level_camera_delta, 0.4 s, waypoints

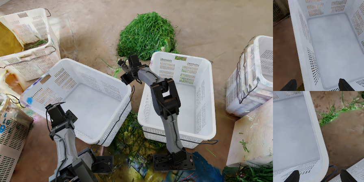R -80 779 617, -46 78 42, 69 1 73, 62. L -404 768 319, -44 75 49, 68 -8 73, 62. Camera 1230, -1 84 55, 100 1 0

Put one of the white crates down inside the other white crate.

R401588574515470508501 L456587490515469507499
